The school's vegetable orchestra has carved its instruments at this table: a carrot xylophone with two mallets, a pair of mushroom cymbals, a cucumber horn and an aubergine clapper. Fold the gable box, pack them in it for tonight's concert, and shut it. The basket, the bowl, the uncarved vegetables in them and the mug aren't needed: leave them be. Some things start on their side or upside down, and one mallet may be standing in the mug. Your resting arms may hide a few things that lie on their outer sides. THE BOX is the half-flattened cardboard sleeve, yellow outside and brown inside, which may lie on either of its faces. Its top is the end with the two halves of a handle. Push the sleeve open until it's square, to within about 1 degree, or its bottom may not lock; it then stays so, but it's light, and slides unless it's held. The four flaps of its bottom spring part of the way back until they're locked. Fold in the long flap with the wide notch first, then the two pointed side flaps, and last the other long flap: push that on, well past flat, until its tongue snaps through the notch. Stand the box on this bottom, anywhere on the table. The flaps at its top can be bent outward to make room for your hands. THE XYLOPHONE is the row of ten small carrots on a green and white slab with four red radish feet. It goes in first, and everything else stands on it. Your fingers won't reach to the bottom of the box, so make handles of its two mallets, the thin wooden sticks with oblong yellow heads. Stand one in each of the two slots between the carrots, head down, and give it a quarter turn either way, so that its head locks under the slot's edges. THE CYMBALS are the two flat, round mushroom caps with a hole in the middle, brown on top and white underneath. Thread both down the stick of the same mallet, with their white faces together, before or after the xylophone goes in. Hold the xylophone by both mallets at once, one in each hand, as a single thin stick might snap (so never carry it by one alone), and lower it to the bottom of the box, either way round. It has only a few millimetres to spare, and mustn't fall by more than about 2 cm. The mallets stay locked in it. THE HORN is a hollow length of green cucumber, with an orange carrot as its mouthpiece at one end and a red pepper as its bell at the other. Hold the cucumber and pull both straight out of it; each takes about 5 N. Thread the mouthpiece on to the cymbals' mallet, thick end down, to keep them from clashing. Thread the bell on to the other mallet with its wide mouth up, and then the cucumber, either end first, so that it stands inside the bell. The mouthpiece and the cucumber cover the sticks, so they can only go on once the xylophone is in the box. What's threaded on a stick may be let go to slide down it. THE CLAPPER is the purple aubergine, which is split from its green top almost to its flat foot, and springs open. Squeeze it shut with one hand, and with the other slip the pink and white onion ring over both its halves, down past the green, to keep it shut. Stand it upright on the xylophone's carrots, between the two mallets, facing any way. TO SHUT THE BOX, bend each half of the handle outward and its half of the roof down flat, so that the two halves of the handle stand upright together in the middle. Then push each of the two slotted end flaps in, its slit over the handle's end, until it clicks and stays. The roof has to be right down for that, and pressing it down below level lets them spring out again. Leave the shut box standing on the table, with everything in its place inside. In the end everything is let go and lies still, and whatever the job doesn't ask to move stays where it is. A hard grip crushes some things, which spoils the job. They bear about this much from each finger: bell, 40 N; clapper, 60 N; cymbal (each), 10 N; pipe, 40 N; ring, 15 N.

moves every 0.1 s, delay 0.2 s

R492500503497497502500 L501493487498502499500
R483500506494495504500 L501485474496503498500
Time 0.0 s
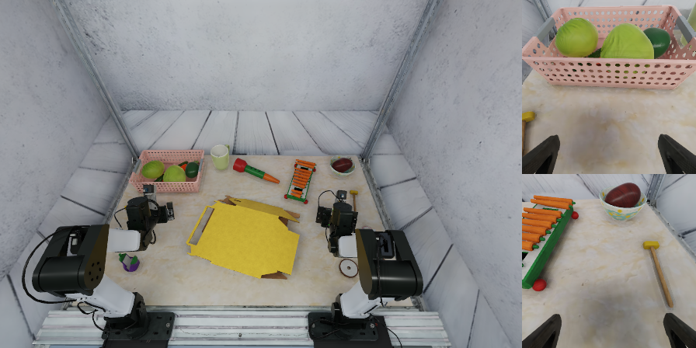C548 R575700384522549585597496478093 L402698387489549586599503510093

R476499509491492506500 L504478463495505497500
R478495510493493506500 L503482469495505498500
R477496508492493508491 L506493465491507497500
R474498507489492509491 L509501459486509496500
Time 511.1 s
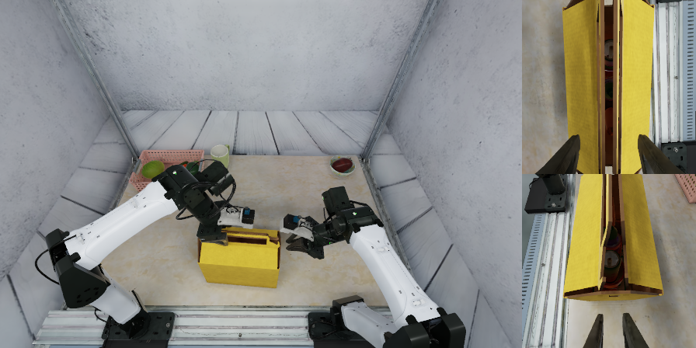C548 R520667330426567506509501600018 L478660333533594497493500400053

L504516502501501498494
L505508503502501497494
L505502503503501496494
L504498503503501496494
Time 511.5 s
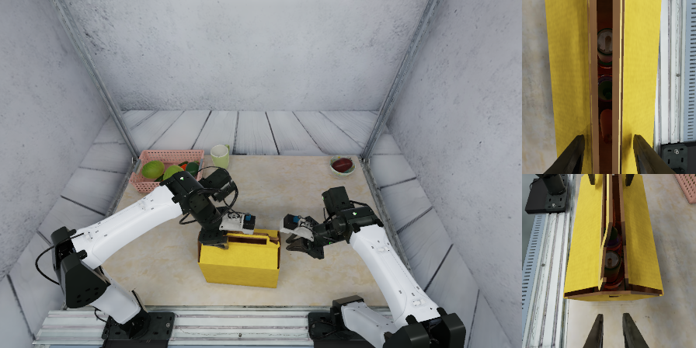C548 R520667330426567506509501600018 L477667333530595495493496400044

L504498503503501496494
L503498503503501496494
L503499503503501496494
L503500503503501496494
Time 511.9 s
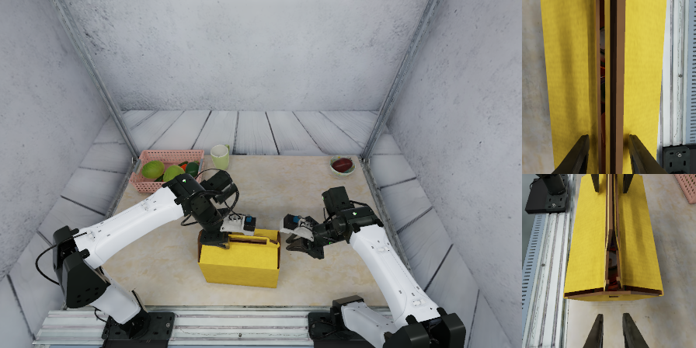C548 R520667330426567506509501600018 L478669333530595494493496400036

L503500503503501496494
L502500502503501497494
L502500502503501497494
L501500502504501497494
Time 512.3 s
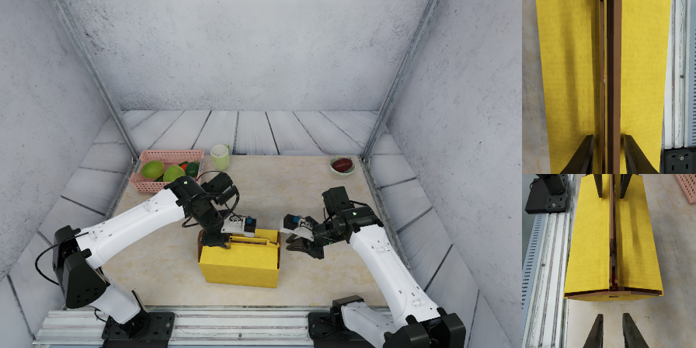C548 R520667330426567506508501600018 L478671333531595494493496400027

L501501502504500497494
L501502502503500497494
L501503502503500498494
L500502502503500498494
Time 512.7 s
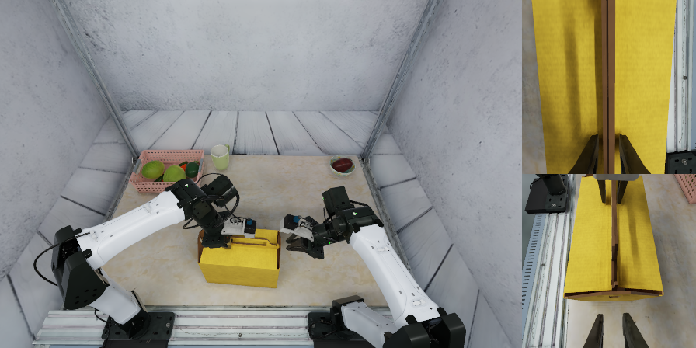C548 R520667330426567506508501600018 L478673333532595495493497400018

L500501502503500498494
L499498501503500498495
L499496501
L499494501
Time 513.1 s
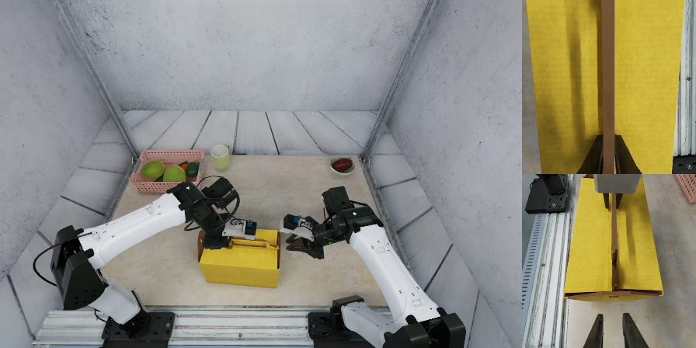C548 R520667330426567506508501600018 L479675333532594495493497400010

L499494501
L499494501502500499515
L499495501502500499515
L499495501502500499508
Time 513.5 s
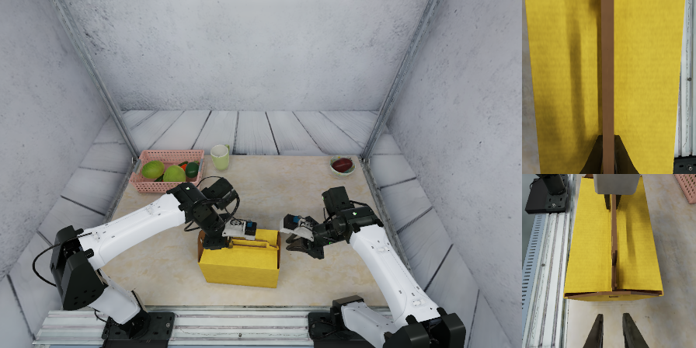C548 R520667330426567506508501600018 L479675333533594495493498400015

L499496501
L499498502
hold
L486481503
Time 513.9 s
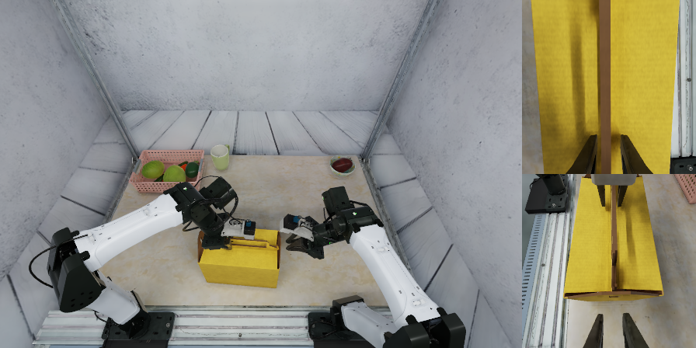C548 R520667330426567506508501600018 L478674333534594497493499400023

L472461505
L459446500501499497500
L452441492500500494500
L447450475499501489500
